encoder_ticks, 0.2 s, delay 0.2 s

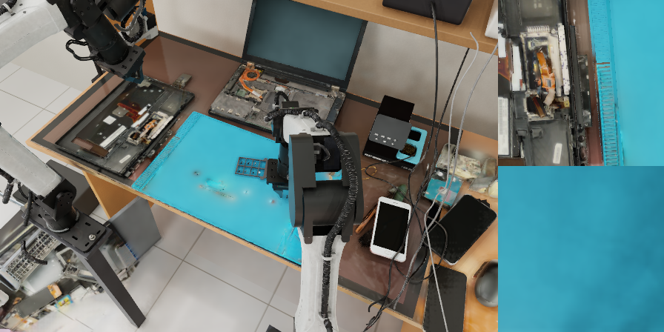R joints 34 120 86 -56 0 8, 325 -97 21, 0 0 -100, 43 -90 0, 21. L joints -8 79 86 -76 -3 -6, 288 278 244, 36 0 -93, -3 -100 -2, 17. Camera -178 -288 809, 53 31 -79, 51 -86 0
2430,3411,3026,1410,2050,2135,21,1955,2945,3025,1179,2013,1985,17

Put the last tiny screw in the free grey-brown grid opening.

2430,3413,3017,1416,2049,2147,22,1955,2945,3025,1179,2013,1985,18
